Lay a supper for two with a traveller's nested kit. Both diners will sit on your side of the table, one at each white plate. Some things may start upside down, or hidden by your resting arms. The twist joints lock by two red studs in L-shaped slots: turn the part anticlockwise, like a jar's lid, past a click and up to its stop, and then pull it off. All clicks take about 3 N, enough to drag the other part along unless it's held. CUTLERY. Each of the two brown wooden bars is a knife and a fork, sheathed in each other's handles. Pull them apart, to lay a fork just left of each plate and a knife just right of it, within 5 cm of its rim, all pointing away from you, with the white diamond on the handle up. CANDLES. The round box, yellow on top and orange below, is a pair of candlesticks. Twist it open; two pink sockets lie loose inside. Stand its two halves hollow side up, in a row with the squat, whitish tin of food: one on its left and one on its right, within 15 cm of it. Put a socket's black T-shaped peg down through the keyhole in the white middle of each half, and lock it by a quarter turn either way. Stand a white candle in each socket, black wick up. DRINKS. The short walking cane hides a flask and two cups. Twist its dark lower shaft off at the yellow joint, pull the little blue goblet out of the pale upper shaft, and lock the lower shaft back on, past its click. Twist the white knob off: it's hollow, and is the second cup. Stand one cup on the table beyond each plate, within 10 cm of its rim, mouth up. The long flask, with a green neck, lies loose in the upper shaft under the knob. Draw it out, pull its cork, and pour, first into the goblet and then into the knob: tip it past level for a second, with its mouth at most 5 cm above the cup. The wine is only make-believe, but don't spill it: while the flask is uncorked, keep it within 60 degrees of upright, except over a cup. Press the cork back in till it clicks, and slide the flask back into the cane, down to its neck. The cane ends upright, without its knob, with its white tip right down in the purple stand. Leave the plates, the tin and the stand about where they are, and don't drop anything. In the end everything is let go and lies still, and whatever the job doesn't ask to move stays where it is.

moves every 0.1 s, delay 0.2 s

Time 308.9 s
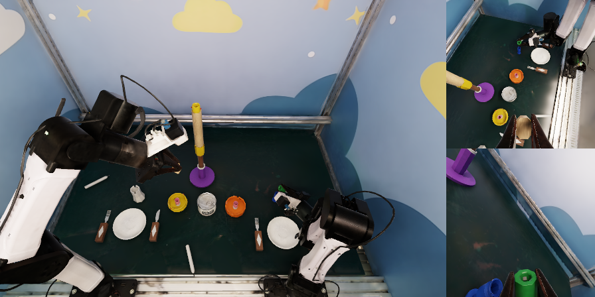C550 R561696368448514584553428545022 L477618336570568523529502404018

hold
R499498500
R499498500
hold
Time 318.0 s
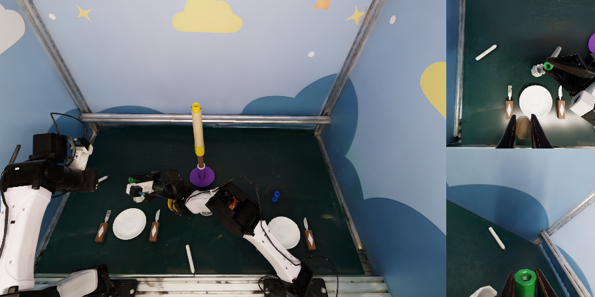C550 R419686368404502528519430568022 L405658349499587549600501500018

R499508500509500498490
R499506500510499499490
R499501500510499500490
R499497500508499501490
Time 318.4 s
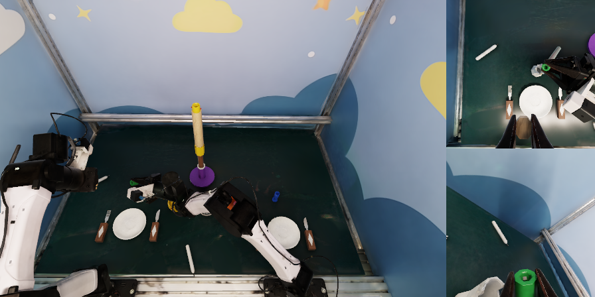C550 R419692368404505528515425564022 L405658349499587549600501500018

R500494500505500502490
R500492500516500499490
R500492500527500495490
R500493500544500490490
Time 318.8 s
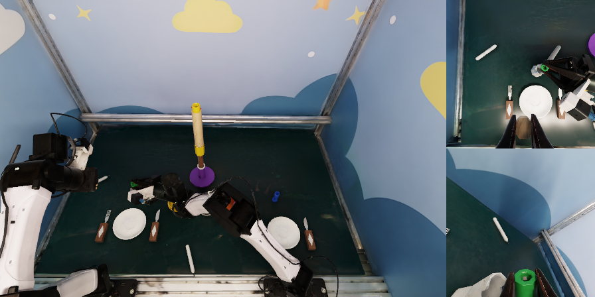C550 R419693368404504528514421560022 L405658349499587549600501500018

R500494500556500486490
R500494500562500484490
R500494500563500483490
R500494500547500488490
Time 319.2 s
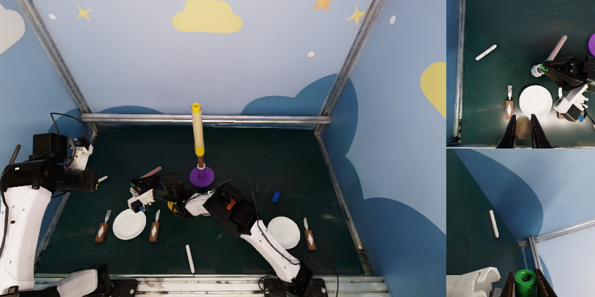C550 R419693368404504528504404526022 L405658349499587549600501500018

R500494500530500493490
R500494500516499497490
R500494500509499500490
R500495500505499501490
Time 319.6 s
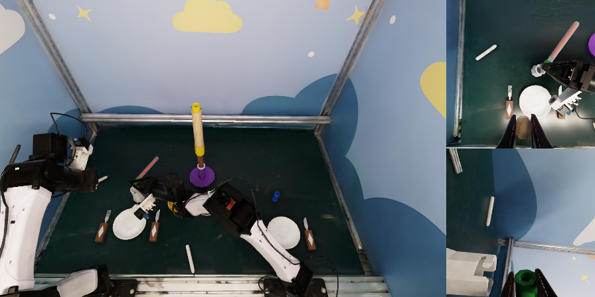C550 R419693368404504528491402483022 L405658349499587549600501500018

R500494500503500501490
R500495500
R499495500
R500496500
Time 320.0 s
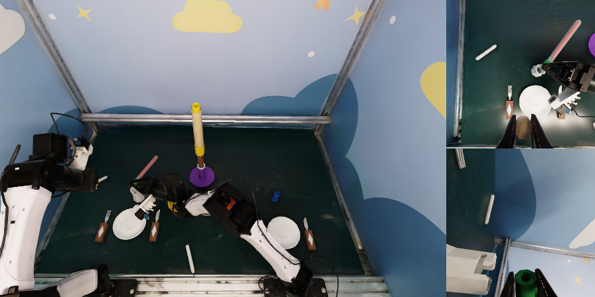C550 R419693368404504528490403480022 L405658349499587549600501500018

R500496500
hold
hold
hold
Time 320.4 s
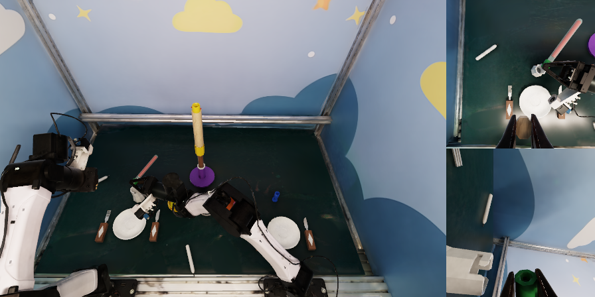C550 R418692368404503529491403479022 L405658349499587549600501500018

hold
R500499500483499505490
R500499500466499510490
R500499500449499515490
R500499499440499518490
R500499499438499519490
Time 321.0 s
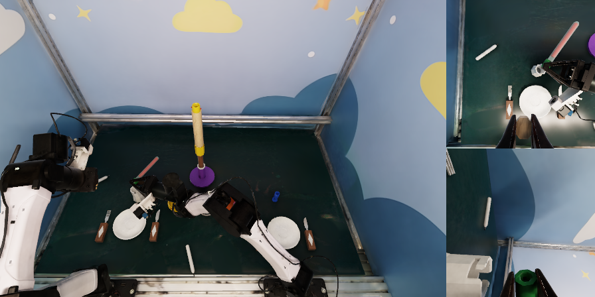C550 R419692368404503528498400501022 L405658349499587549600501500018

R500499500440499518490
R500499500457499513490
R500500500473499508490
R500499499485500505490
